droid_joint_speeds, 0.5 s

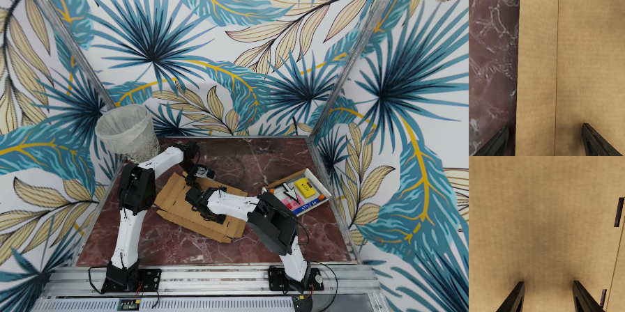R joints 57 117 82 -52 13 78, 237 2 17, 19 -8 -98, -35 -94 0, 50. L joints -20 135 111 -64 26 90, 408 84 16, -15 -41 -90, -94 34 0, 75. Camera -38 -64 798, 62 -1 -78, -1 -100 1

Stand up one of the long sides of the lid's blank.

[0.00, 0.00, 0.00, 0.00, 0.00, 0.00, 0.47, 0.01, -0.01, 0.01, -0.04, 0.00, 0.01, 0.21]
